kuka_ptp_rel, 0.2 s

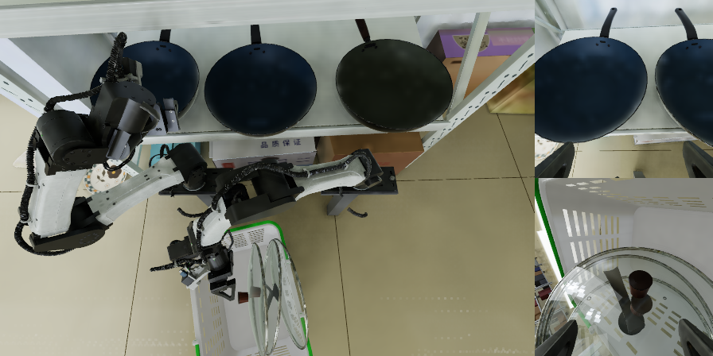R joints 112 153 97 -33 -46 4, -280 139 254, -67 -26 -70, 67 21 -71, 90. L joints -52 9 51 -92 -42 -36, 106 276 596, 82 3 -57, 2 -100 -2, 94. Camera -249 -4 1082, 35 4 -94, 1 -100 -4

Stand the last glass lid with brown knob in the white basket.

R: PTP_REL {A1 -1.19, A2 -4.61, A3 1.67, A4 -7.95, A5 -0.96, A6 -1.99}
R: GRIP(89.7)
L: GRIP(94.0)
